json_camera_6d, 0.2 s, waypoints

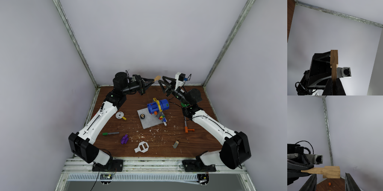R 111 -91 674, -73 -67 13, 59 -53 61, 45. L 48 -82 659, 91 -31 27, -8 -78 -62, 7. Camera 910, -2 -64 -77
{"right": {"position": [0.111, -0.091, 0.674], "rotation": [0.341, -0.523, -0.782, 0.593, -0.526, 0.610], "gripper": 0.045}, "left": {"position": [0.048, -0.082, 0.659], "rotation": [-0.401, -0.541, 0.739, -0.085, -0.781, -0.618], "gripper": 0.007}}

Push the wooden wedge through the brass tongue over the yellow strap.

{"right": {"position": [0.106, -0.096, 0.678], "rotation": [0.332, -0.524, -0.785, 0.605, -0.520, 0.603], "gripper": 0.046}, "left": {"position": [0.048, -0.082, 0.659], "rotation": [-0.401, -0.541, 0.739, -0.085, -0.781, -0.618], "gripper": 0.000}}
